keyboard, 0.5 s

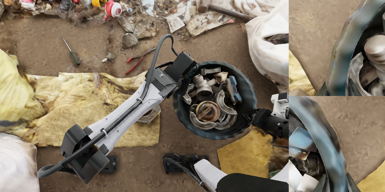R 419 544 59, -8 92 40, 85 27 -45, 27. L 157 558 194, 47 84 26, 83 -33 -44, 27. Camera 710, 2 97 25, 100 -2 0

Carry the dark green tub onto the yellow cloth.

R> a99 r22 w41 k6 q8 j3 x27 L> a118 r36 w2 k4 q9 j3 x27
